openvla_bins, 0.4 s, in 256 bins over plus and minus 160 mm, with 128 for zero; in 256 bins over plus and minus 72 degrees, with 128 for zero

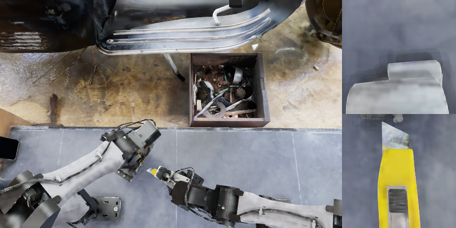R 5 214 801, -54 -4 84, 49 -83 27, 28. L -118 151 856, -1 29 96, 55 -80 25, 91. Camera 881, -1 -30 -96

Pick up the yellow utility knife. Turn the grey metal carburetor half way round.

129 125 114 128 128 128 0 119 110 83 129 128 126 255
